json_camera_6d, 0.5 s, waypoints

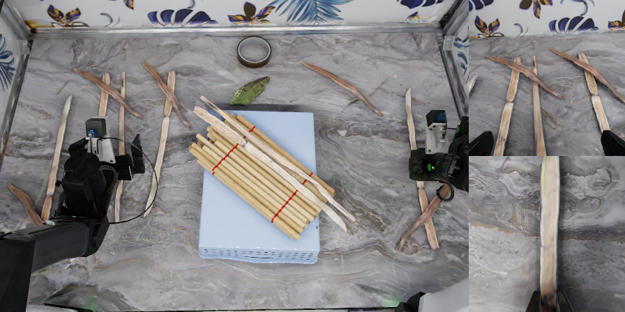R 424 12 894, 1 -8 100, 100 1 -1, 15. L -258 -35 835, 1 -70 71, 100 3 2, 94. Camera 838, -1 -41 -91
{"right": {"position": [0.424, 0.012, 0.894], "rotation": [0.013, -0.996, -0.084, 1.000, 0.013, -0.009], "gripper": 0.015}, "left": {"position": [-0.258, -0.035, 0.835], "rotation": [0.033, -0.714, -0.700, 0.999, 0.028, 0.019], "gripper": 0.094}}

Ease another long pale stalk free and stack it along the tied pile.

{"right": {"position": [0.422, -0.002, 0.887], "rotation": [0.012, -0.992, -0.123, 1.000, 0.013, -0.005], "gripper": 0.000}, "left": {"position": [-0.258, -0.035, 0.835], "rotation": [0.033, -0.713, -0.700, 0.999, 0.028, 0.019], "gripper": 0.094}}
